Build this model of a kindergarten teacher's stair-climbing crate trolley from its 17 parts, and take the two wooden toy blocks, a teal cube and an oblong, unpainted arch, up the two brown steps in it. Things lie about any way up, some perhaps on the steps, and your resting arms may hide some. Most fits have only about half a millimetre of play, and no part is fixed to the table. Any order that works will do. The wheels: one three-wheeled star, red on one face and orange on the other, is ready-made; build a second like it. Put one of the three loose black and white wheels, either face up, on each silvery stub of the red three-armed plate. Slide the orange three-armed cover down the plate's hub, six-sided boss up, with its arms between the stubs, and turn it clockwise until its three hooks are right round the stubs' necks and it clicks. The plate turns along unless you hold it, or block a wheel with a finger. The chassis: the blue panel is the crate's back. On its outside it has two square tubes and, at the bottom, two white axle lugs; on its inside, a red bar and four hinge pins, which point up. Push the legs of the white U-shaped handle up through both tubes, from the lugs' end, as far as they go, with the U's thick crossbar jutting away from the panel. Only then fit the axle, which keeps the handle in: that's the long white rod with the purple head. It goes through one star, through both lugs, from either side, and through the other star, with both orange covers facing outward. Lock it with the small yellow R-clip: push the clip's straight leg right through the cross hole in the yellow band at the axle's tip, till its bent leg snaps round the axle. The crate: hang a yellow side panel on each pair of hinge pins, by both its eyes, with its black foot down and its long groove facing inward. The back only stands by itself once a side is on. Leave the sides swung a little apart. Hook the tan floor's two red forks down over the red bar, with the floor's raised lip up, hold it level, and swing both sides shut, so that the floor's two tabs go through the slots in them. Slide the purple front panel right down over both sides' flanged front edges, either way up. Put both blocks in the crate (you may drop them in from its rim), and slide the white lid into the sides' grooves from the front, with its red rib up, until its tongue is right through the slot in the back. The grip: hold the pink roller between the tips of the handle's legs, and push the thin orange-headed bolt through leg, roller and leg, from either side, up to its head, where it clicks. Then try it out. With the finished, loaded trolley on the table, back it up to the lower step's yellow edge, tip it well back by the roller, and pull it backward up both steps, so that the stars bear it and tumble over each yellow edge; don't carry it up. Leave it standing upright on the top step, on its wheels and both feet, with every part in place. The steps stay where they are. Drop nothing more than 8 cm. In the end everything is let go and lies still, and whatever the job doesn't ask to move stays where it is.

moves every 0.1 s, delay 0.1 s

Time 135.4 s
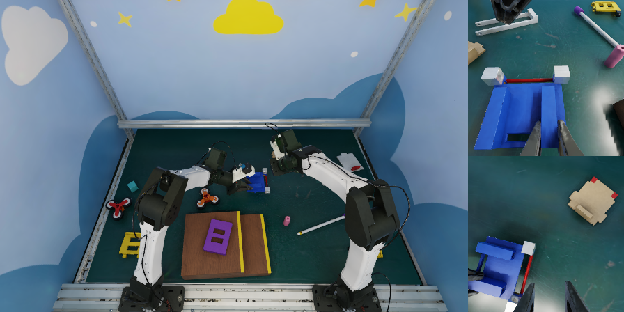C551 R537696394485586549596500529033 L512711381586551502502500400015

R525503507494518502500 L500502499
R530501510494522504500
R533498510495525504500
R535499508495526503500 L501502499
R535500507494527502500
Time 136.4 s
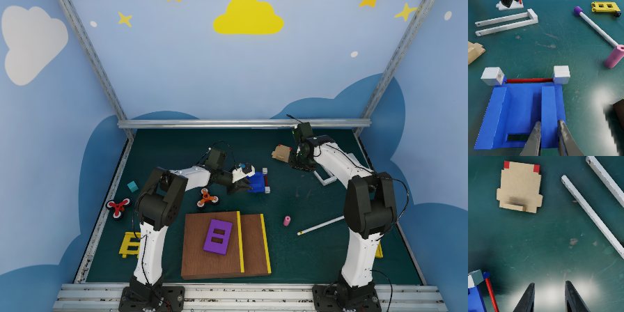C551 R561701398503593537595509470033 L512711381586551502502500400015

R539502498495528500500
R539502497495528500500
R540502496495528499500
R540503496495528498500
R540504494495528498500
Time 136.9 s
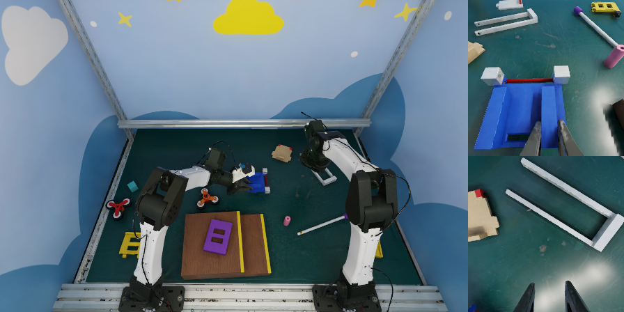C551 R574703398511595529581509442033 L512711381586551502502500400015

R540505493495528498500
R539506492495527498500
R535506492496524497500
R529505492496520497500
R523506493497515496500
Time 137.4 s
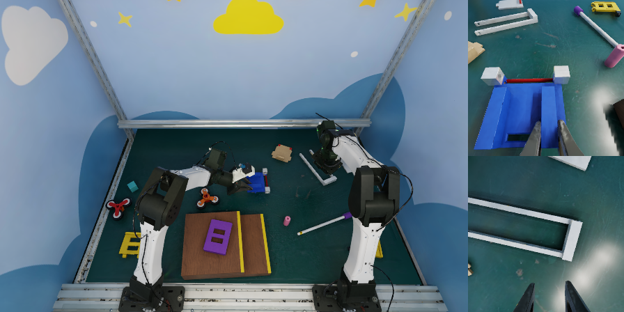C551 R588707396517597519558505419033 L512712381586551502502500400015

R518506495498512496500
R516506496498509496500
R514506496498507496500
R514506496498506496500
R514506496498506496500
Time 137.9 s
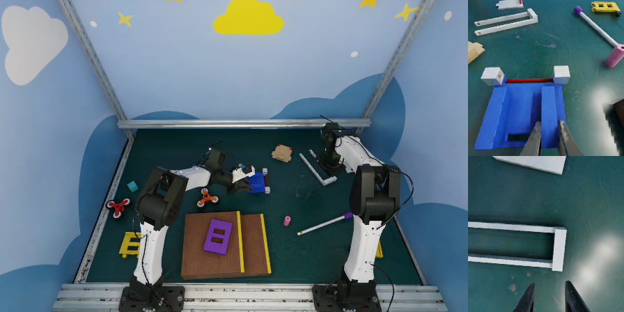C551 R593710395519597514547504412033 L512712381586551502502500400015

R514506496498505496500
R513507497498505496500
R511505497498504496500
R509503497499502496500
R507501498499501496500
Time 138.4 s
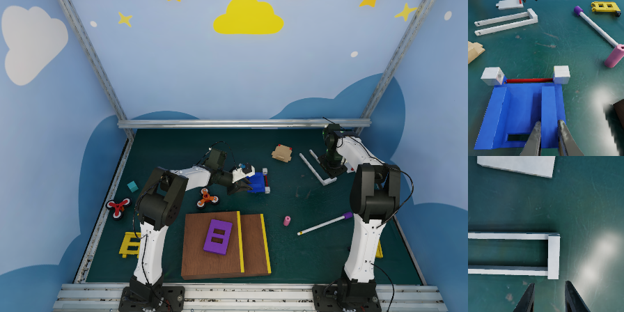C551 R595712395520597512543503410033 L512712381586551502502500400015

R507500498499501496500
R507500497499501496500
R507500497499501496500
R506500497499501497500
R505501497
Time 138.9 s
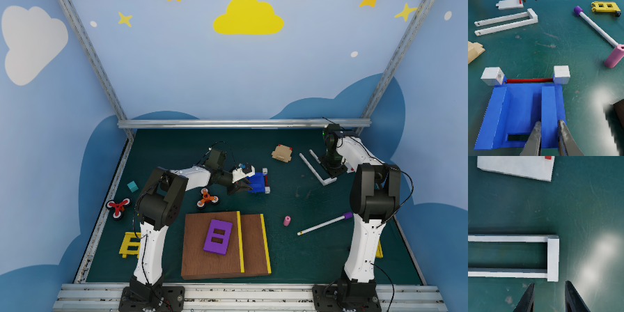C551 R595711395522597513542502409033 L512712381586551502502500400015

R503501497
R501501497
R500502498
R499501498
hold
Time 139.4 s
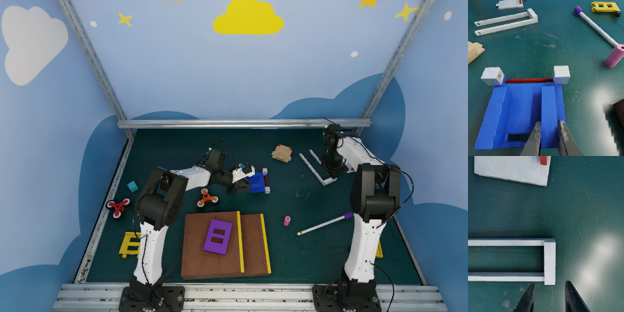C551 R597712394524596512542501409033 L512712381586551502502500400015

hold
R500507499
R502513500500500500500
R503517502
R504517505
R503516506
R503514506
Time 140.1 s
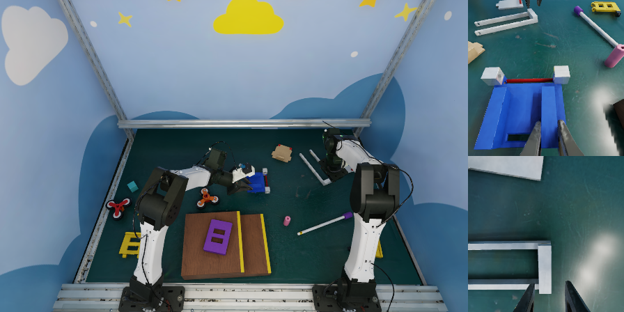C551 R597716393524597510541500409033 L512712381586551502502500400015

R503511506
R503510507
R502508505
R502508505
R502509504
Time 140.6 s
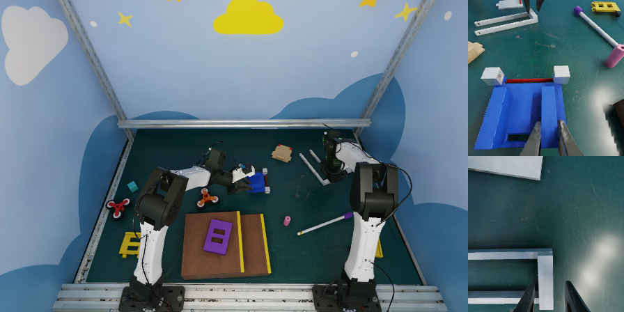C551 R598720394524597511540500409033 L512712381586551502502500400015

R502509504
R502508503
R501505504
R501503504
R500503503
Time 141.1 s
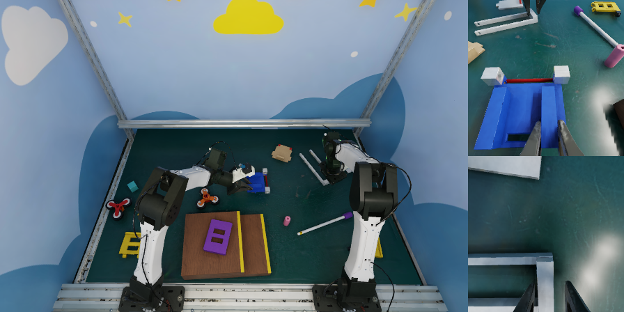C551 R599722394524597511540501408033 L512712381586551502502500400015

R500502504
R500502503
R500502502
R501501502
hold
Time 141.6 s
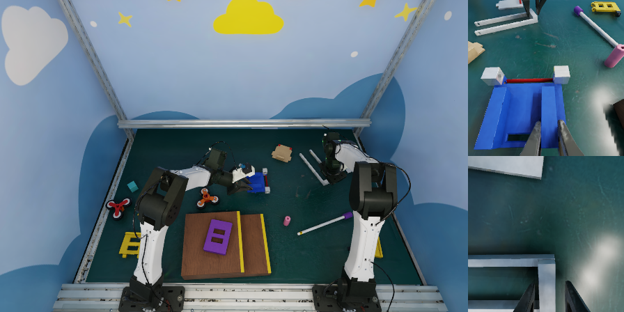C551 R599723394524596511541501409033 L512712381586551502502500400015

hold
hold
hold
hold
R499500501500501500486
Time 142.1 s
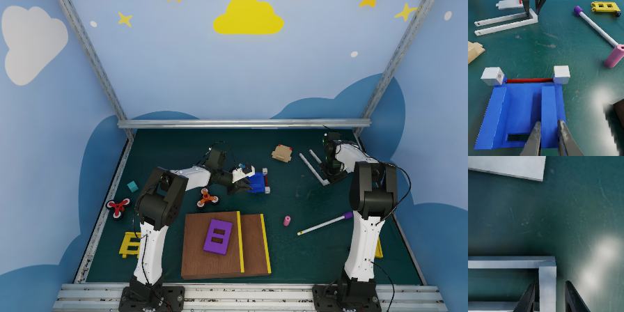C551 R599723395524596512541501409033 L512712381586551502502500400015

R499500501500501500486
R499499501500501500492
R499498501
R499497501
R499497501
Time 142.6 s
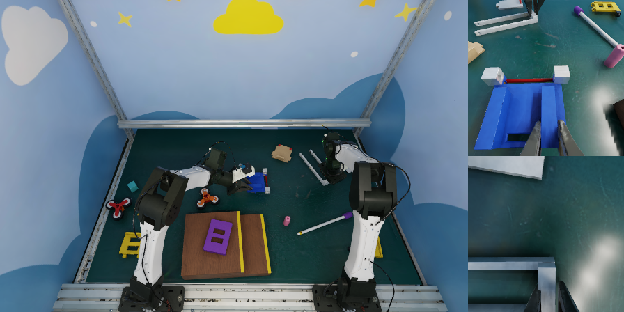C551 R599723394524597511541500409019 L512712381586551502502500400015

R499497501501500500481
R499497501501500500481
R499497501501500500486
R499497501501500500485
R499497501501500499485
R500491500
R502484500500500500490
R502477500
